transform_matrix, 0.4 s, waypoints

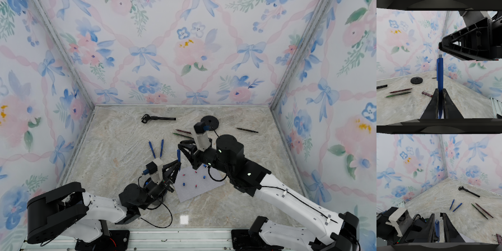R 240 -9 329, 54 81 -22, 78 -58 -22, 17. L 214 11 241, 69 -68 24, -72 -66 20, 9. Camera -126 -18 888, 63 -1 -78, -1 -100 1
right matrix: 0.312 0.779 0.543 0.240 0.053 -0.585 0.809 -0.009 0.948 -0.224 -0.224 0.329; gripper: 0.017
left matrix: -0.026 -0.724 0.690 0.214 0.313 -0.661 -0.682 0.011 0.949 0.198 0.244 0.241; gripper: 0.009

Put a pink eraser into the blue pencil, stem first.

right matrix: 0.426 0.749 0.507 0.225 0.225 -0.631 0.743 -0.058 0.876 -0.203 -0.437 0.316; gripper: 0.018
left matrix: -0.022 -0.721 0.693 0.215 0.303 -0.665 -0.683 0.010 0.953 0.194 0.233 0.238; gripper: 0.000
